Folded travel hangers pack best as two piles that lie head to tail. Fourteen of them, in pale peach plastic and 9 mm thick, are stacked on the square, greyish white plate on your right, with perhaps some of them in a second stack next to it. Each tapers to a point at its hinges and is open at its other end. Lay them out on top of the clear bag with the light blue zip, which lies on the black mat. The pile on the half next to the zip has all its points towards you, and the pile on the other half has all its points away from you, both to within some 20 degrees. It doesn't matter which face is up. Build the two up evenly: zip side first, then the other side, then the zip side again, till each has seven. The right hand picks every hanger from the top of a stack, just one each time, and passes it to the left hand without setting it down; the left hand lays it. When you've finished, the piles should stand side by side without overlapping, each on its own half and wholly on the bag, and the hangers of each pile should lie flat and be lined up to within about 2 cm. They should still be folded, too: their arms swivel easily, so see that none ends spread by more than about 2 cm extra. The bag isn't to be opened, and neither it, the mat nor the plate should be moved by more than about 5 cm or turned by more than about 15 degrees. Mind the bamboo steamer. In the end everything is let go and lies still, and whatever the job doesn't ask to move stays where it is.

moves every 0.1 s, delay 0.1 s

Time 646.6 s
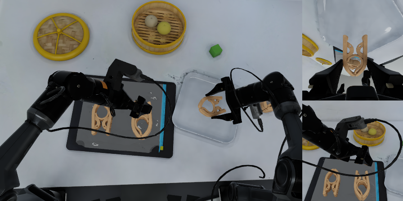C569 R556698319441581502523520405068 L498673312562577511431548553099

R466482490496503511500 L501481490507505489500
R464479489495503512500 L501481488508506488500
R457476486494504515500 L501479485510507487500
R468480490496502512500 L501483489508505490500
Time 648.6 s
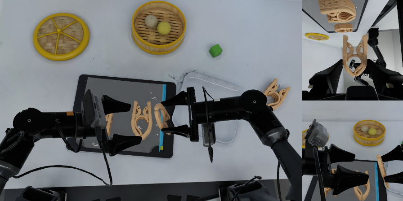C569 R514666299406533497501493400068 L497652292594531513475540588099

R486465484495500512500 L500483481508506490500
R487461483494500514500 L499482480508507489500
R486457480493500515500 L499480477510507488500
R487455479493500516500 L500479477509507488500
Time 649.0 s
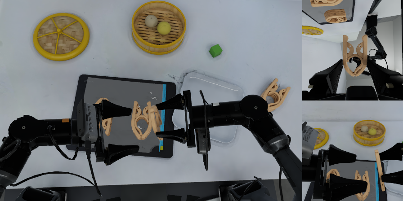C569 R510656294402521496501487401068 L497649287597521510483534593099

R490458481493500515500 L501481480508506490500
R492462483494500513500 L502483483506505491500
R494469486495500511500 L502486485505504493500
R496473488496500509500 L504490489503504495500
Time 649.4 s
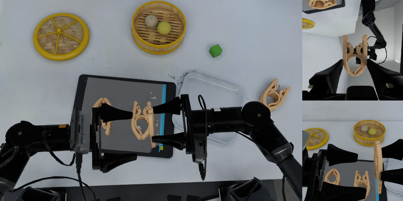C569 R507646289400508496502479402068 L497644283599511508489527596099

R497476489497500508500 L505493493501503497500
R498478490498499507500 L506495495500502498500
R499480491498499507500 L506495498
R499481492498499506500 L505495500
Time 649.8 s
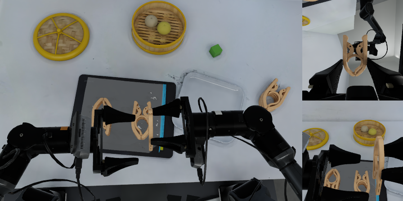C569 R506641287400502497503476403068 L498643281599510506492526596099

R499481492499499506500 L505495500
R499481491499499506500 L505494500
R499481492499499506500 L505494500
R499484493499499505500 L504494500
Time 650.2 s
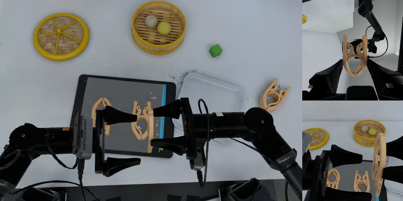C569 R506638286400499497503474403068 L499643281599509506492525596099

R499487494500499504500 L503493500
R500489495500499503500 L502493499
R500489495500499503500 L502493499
R500489495500499503500 L501494499
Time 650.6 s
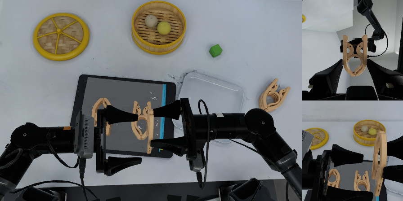C569 R505637285400498497503473404068 L500643281599509506492525596099

R500490495501498503500 L501496499
R500491497501499503500 L500498499
R500493497
R500495497
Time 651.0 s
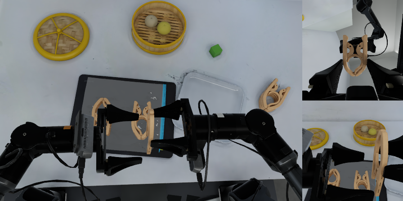C569 R505636285400496497504473404068 L500642281600508506492525597099

R500497498
hold
hold
hold
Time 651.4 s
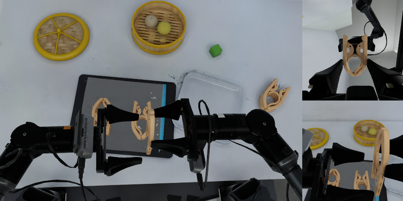C569 R505635284400495497504473404068 L500642281600508506493525597099

hold
hold
hold
L508501501499501499495
L516502502498501499495
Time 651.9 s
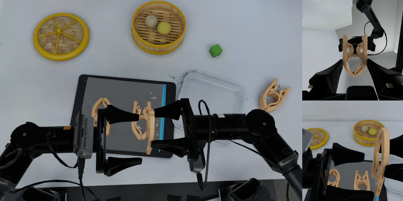C569 R505635284400495497504474404068 L500642281600508505493525597098

L519502503498501499500
L517502505
L512501504499499500500
L508501503
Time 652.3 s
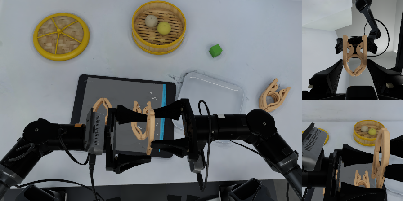C569 R505635284400495496505474404068 L506643282600507502496528596095

L504500502
L503500502
L502501502500500500463
L501501501500500500462
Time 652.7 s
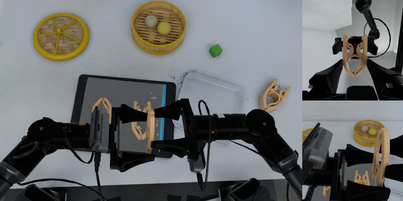C569 R505635284400495496505474404068 L507643282600507503495529596088

L501500501500500500477
L500500501500499500494
L500500501500499500494
L500500501500499500494
R500500500500499500518 L500500501500499500504
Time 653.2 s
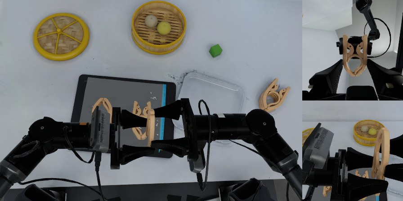C569 R505635284400495497504474404068 L508643282600507502496529596063

R500500499500499500518
R504501500500500500511 L496501501
R508502503 L492502499
R512516508502501494500 L483511503497498504500
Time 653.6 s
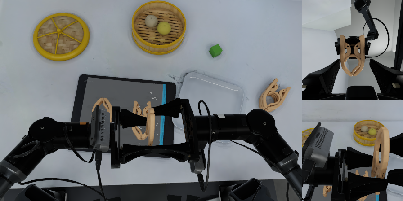C569 R506634284400494495506474404085 L507643283600507504494529595063

R515530511505501488500 L476521505495495508500
R511530508504501488500 L480521502495496507500
R508538510505500487500 L483520502494496508500
R507544513505500486500 L484519504494496508500
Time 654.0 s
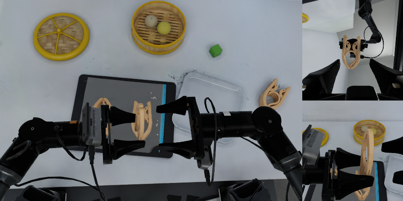C569 R510639286400502496504478402085 L501648287599513510486532594063

R508550516506500484500 L483520505492496509500
R506541512504500487500 L487517503494497507500
R508541513504500486500 L487518503493497507500
R510543515505500486500 L486519505492496508500
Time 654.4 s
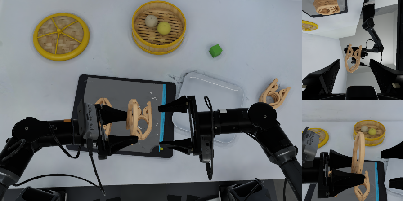C569 R511651290401515496502484401085 L497653290597521515478537591063

R513548517506500484500 L484521507490495509500
R510540513505499487500 L487517504492497508500
R513539514505499487500 L487517506492497508500
R517540516506499486500 L487517508491496509500
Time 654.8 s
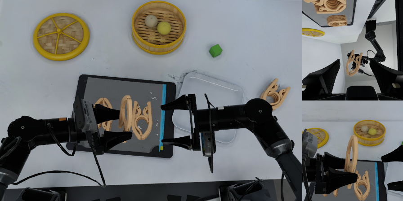C569 R514662294404528496501491400085 L492658293594530518470542586063

R521545518506498484500 L485519511490494510500
R517537513505498487500 L488515509492496508500
R519535513505498487500 L488515509492495509500
R523536514505497486500 L487516510491495510500
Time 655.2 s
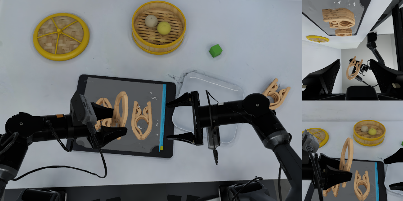C569 R519672299408540497502497400085 L488663296589540521461546580063

R528540517506497484500 L485518512490494511500
R523531513505497487500 L488514510492495509500
R525528513506497487500 L488514510492494509500
R529529514507496487500 L487514511492493510500
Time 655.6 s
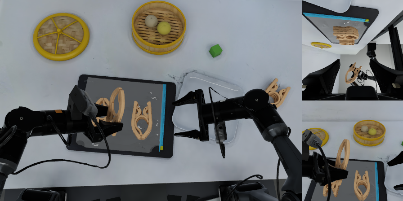C569 R526682303414551497505502400085 L484667300584550521452549573063

R535533517507495485500 L485516513490492511500
R528527512505496488500 L487512511493494509500
R530524511505495487500 L488512510493494509500
R534524512506495486500 L488512510492493510500
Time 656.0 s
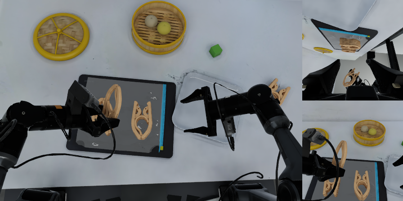C569 R534689308421561497510508401085 L481671302577560521444550566063

R540527514507494485500 L486514511491492512500
R532522510505495488500 L489511508493493509500
R533521510505494488500 L490512507493494510500
R537520511505494487500 L490512508493493510500
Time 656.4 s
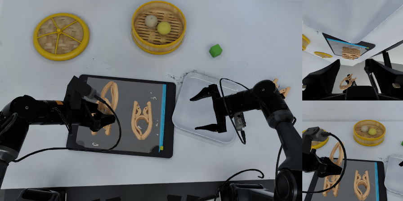C569 R544695312429570497517513402085 L477674305569569521434549557063

R544522513506493485500 L489514509492492512500
R535518509504494488500 L491511507494493509500
R536516509504493488500 L492511506494493510500
R540515510505493487500 L492512506494493511500
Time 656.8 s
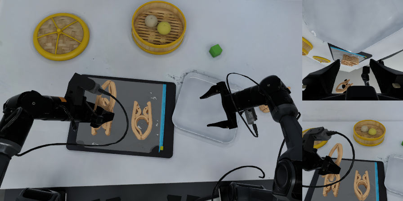C569 R554700316438578497524516404085 L475678307561577519426546548063

R546516511505492485500 L491514507493492512500
R537514507504493488500 L492512506494493510500
R538512507503492488500 L492512505495493510500
R542511509504492487500 L492513505494493511500
